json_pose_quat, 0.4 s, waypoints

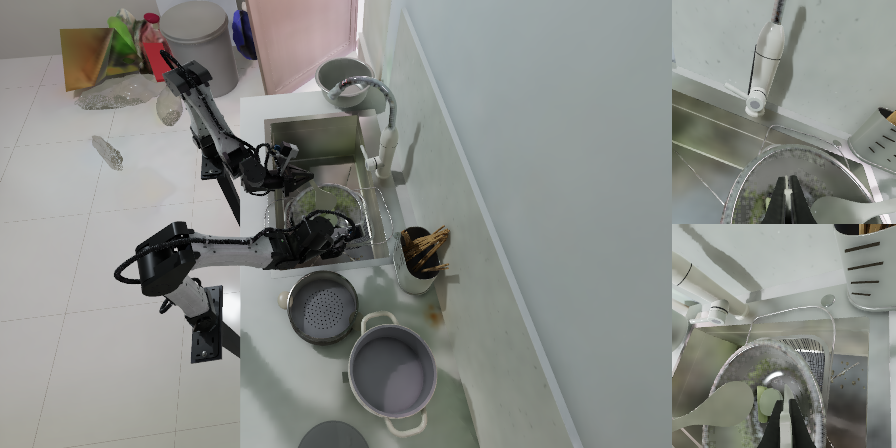R 413 -146 367, 68 50 -53, 20 -83 -53, 4. L 338 44 389, 97 14 -19, 20 -93 31, 3. Camera 324 -612 1245, 7 49 -87, 99 -14 0
{"right": {"position": [0.413, -0.146, 0.367], "rotation": [0.294, -0.876, 0.014, -0.383], "gripper": 0.004}, "left": {"position": [0.338, 0.044, 0.389], "rotation": [0.056, 0.749, 0.178, 0.635], "gripper": 0.003}}

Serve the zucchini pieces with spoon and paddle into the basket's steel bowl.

{"right": {"position": [0.405, -0.159, 0.361], "rotation": [0.286, -0.882, 0.029, -0.374], "gripper": 0.000}, "left": {"position": [0.350, 0.088, 0.379], "rotation": [0.138, 0.808, 0.190, 0.541], "gripper": 0.000}}
